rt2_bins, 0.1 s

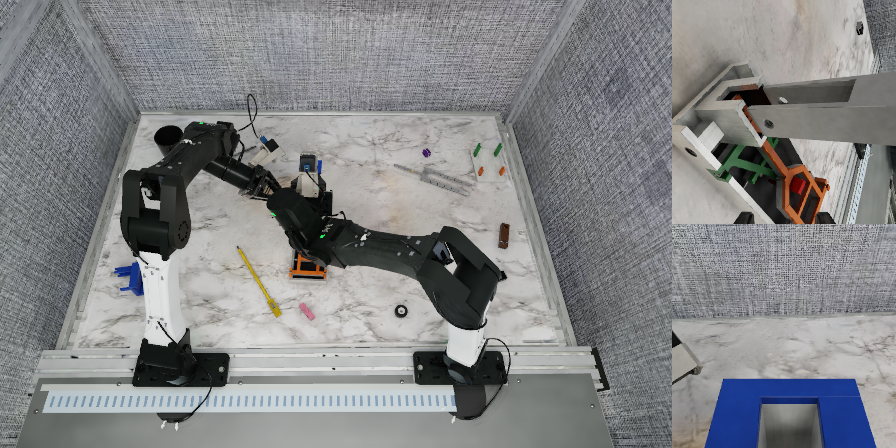R 376 24 199, 97 -4 -25, -5 -100 0, 27. L 380 100 113, -21 -83 -51, -41 -40 82, 28. Camera -144 -15 923, 48 -2 -87, -1 -100 2

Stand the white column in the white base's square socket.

0 128 128 127 128 128 128 255 128 128 128 128 128 128 177
